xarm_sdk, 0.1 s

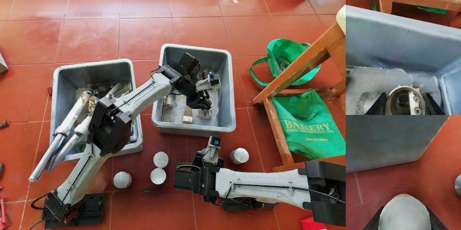R 137 -173 41, 58 -24 -78, -36 -93 2, 56. L 347 -198 85, -24 -77 -59, -97 15 21, 54. Camera 40 -2 719, 38 -7 -92, -8 -100 5
right.set_servo_cartesian([136.7, -173.4, 40.6, 178.5, -39.2, -19.9])
right.set_gripper_position(504)
left.set_servo_cartesian([347.3, -198.2, 84.7, 160.6, -51.2, -83.2])
left.set_gripper_position(488)

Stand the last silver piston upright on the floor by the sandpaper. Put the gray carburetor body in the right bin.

right.set_servo_cartesian([133.9, -174.7, 38.5, 178.1, -37.8, -20.1])
right.set_gripper_position(145)
left.set_servo_cartesian([345.4, -195.2, 76.8, 160.2, -49.7, -82.5])
left.set_gripper_position(119)
